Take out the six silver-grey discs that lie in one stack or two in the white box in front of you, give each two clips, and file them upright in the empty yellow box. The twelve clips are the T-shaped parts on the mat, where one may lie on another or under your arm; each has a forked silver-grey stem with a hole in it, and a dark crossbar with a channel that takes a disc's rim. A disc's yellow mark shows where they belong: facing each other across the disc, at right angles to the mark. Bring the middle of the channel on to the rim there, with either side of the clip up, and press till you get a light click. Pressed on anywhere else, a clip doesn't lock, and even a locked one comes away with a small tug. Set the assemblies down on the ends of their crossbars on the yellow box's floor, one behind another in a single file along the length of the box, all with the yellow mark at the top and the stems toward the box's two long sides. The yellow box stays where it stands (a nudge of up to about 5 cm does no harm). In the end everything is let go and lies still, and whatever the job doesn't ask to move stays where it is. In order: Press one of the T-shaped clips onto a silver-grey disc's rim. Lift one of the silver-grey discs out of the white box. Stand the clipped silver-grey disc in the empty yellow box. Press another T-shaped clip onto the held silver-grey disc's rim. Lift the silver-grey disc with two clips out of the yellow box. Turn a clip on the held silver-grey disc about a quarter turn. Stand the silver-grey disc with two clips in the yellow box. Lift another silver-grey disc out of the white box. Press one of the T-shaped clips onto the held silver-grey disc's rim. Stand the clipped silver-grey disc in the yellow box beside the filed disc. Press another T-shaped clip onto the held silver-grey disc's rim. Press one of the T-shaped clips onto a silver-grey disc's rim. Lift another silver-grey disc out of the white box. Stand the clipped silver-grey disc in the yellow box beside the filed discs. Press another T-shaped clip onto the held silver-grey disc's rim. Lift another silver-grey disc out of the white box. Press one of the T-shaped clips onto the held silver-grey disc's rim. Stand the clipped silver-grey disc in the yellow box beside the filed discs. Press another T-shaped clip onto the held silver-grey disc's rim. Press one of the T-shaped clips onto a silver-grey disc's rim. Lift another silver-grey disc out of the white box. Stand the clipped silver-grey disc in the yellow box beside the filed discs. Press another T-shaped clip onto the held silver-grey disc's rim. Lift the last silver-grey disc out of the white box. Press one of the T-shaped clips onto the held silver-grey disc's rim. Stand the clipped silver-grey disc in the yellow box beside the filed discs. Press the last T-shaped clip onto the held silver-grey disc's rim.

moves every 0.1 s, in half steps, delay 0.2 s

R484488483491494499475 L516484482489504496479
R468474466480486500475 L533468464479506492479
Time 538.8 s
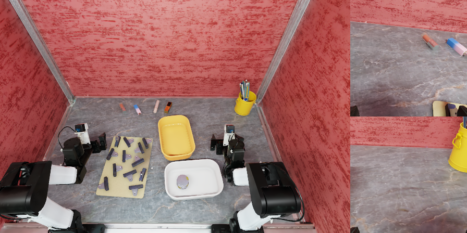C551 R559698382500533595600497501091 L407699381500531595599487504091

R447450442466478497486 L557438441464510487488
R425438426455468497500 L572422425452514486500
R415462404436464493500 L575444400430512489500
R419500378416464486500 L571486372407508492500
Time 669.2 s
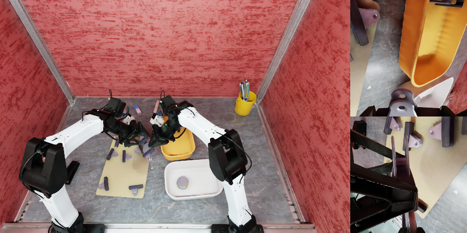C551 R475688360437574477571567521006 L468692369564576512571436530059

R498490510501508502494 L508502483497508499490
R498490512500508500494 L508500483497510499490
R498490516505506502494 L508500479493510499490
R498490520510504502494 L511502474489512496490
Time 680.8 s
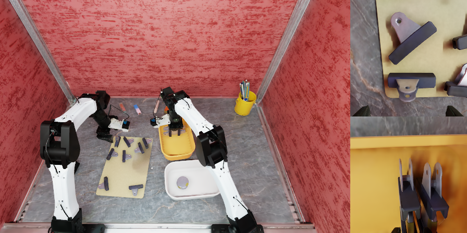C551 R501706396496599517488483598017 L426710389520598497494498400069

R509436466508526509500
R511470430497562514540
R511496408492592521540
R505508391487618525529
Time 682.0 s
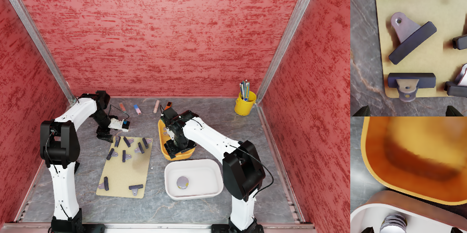C551 R506696351499600508595498530065 L426710389520598497494498400069

R515540402501626502500
R512532432504598500500
R512526456506572499500
R511514485508544499500
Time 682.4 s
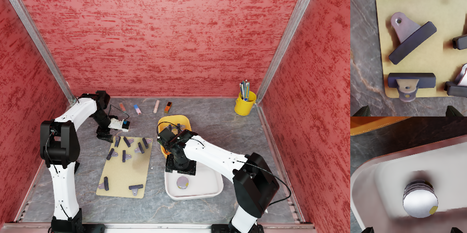C551 R508701335502600504598499479065 L426710389520598497494498400069

R509508501508526499500
R509506505507514497500
R509506505507506495500
R511506504507504495500
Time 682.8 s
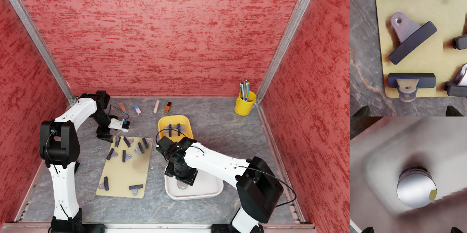C551 R508703331502600504591500457065 L426710389520598497494498400069

R511506504507502495500
R510504502507500495500
R507502501
R503500503
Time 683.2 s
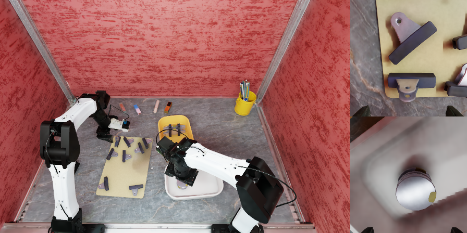C551 R509703331503600505589500455065 L426710389520598497494498400069

hold
hold
hold
hold
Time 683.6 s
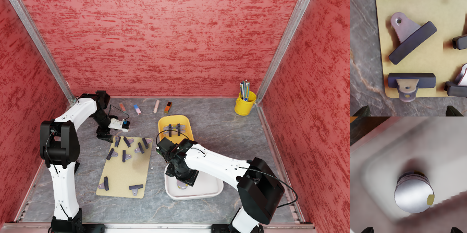C551 R509703331504600508590500455065 L426710389520598497494498400069

hold
R503520503497512499500 L504516494500502500505
R505538507497526499500 L509534490500502500505
R506554508497534499500 L509546492
R504562509497534499500 L511548504
R502558510498526501500 L511538515507502501500
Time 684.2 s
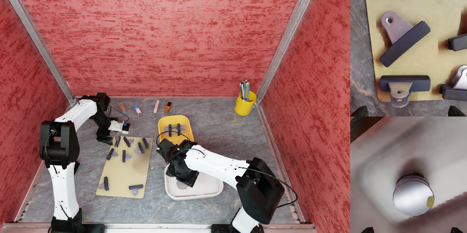C551 R510705331504600508587500451065 L426713386520598495494496400074

R498550512501518502500 L511534519507500501500
R496536511501512502500 L508532518
R496528506498508501500 L504534515
R500522504497506499500 L503534512
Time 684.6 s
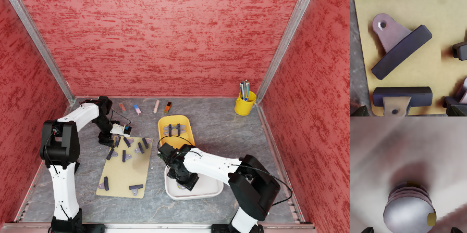C551 R511713331505600507582500442065 L427717387520598497493498400074

R503518501 L501536508
R504516500497504497500 L500536504
R504514500496504495500 L501536502494500502500
R504514500496502495500 L500536500494500501500
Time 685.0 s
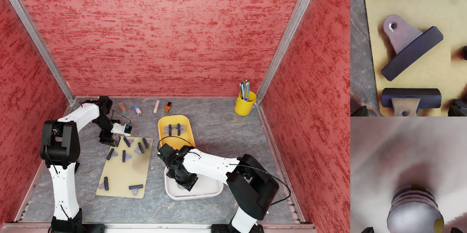C551 R510714332504600508581502441065 L428717388520598500494501400074

R504514500496502495500 L500536500494500501500
R504510500 L500536500494500501500
R503504501 L500532500494500502500
L500518500
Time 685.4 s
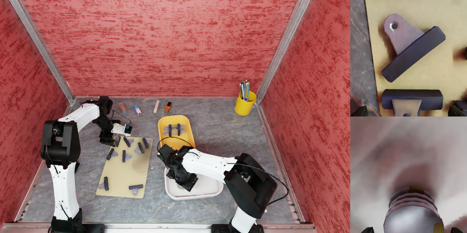C551 R510715332505600507580500441065 L428719388520598499494500400074

L501504502
hold
hold
hold
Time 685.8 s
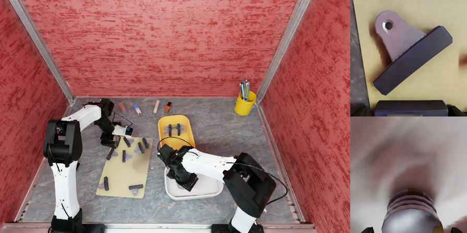C551 R511716332506600506580499440065 L428722388520598497493498400074

hold
hold
hold
hold
R500498500500500500478 L500498500500500500460
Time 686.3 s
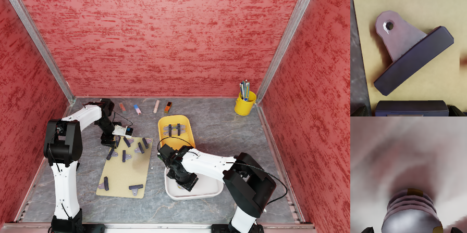C551 R511716332506600506580499440065 L428722388519598497494498400074

R498498501500500500478 L500498500500500500460
R500498500500500500488 L500498500499500498460
R500498500500500500494 L500496500499500498460
R500498500500500500494 L500498500499500498460
